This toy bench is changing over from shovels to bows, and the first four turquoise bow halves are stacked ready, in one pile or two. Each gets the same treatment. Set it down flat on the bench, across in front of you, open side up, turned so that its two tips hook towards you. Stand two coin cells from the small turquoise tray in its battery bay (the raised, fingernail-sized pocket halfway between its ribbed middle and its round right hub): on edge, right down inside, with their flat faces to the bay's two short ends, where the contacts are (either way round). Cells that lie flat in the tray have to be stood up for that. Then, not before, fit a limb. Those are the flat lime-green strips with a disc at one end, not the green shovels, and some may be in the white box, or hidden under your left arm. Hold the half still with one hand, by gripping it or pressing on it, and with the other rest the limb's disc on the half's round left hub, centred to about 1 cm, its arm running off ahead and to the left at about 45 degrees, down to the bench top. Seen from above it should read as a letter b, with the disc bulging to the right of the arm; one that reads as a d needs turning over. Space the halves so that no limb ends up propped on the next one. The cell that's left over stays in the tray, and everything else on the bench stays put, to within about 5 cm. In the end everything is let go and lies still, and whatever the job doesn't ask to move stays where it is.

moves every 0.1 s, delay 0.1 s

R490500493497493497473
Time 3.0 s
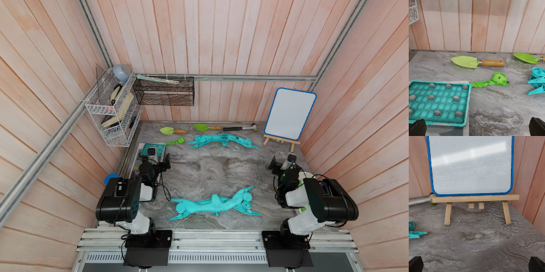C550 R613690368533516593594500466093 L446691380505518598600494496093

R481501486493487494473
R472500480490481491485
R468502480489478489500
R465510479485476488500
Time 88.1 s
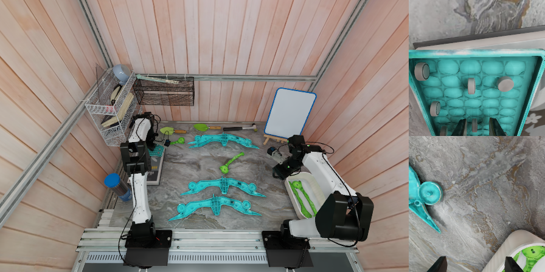C550 R597688345490598515583500556050 L427711399494600501487500401020

L500499502
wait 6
L500501501
L501501502
L501501502
L501502502
L501504500499500500485
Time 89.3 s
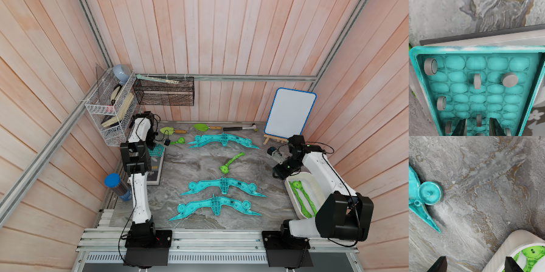C550 R597688345490598515583500556050 L427709400494600503487502401020

L501505499498500500485
L501505498498500500493
L501506498
L501507497
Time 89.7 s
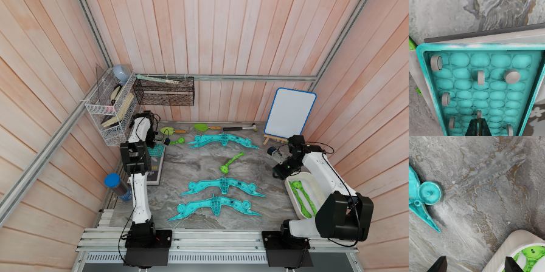C550 R597688345490598515583500556050 L427709400493600504487503401001

L501507497
L501507497
L501507498
L501502498
L500496498
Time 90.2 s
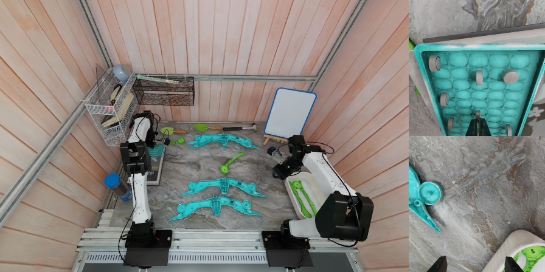C550 R597688345490598515583500556050 L427709400493600503487502401001

L502479499
L504464500
L504471498
L504487492496500499500
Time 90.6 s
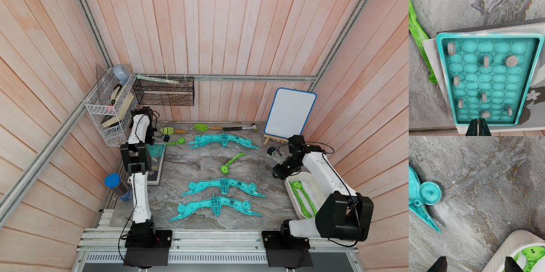C550 R597688345490598515583500556050 L427698403493599508487507401001

L504504487493500498500
L503508491495500499500
L503506496
L502506498
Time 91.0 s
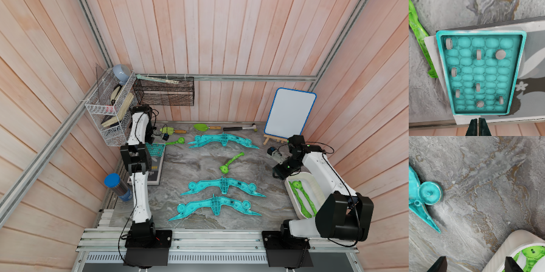C550 R597688345490598515583500556050 L427699399493600502487501401001

L502501501
L502500502
L501500502
L501500502
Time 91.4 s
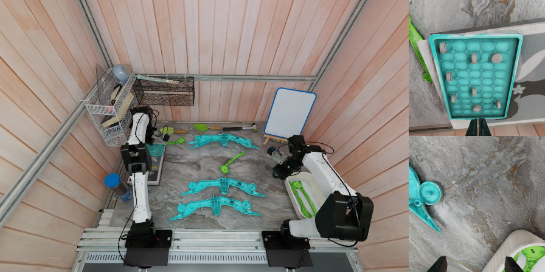C550 R597688345490598515583500556050 L427700399493600501487500401001

L500499502
hold
hold
hold
